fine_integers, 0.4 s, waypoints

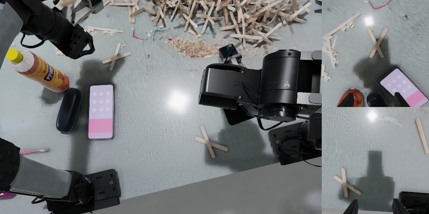R 104 -129 141, 15 1 -99, 10 -99 1, 43. L 341 189 158, 10 -15 -98, -83 -56 0, 49. Camera 11 6 707, 22 6 -97, -23 -97 -11
10359,-12887,14090,-31273,-1600,-2399,4284,34106,18879,15818,26843,-14336,2458,4882

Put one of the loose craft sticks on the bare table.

5874,-7252,8152,-31466,-1424,-456,3384,35374,15903,10304,24770,-18537,765,3930
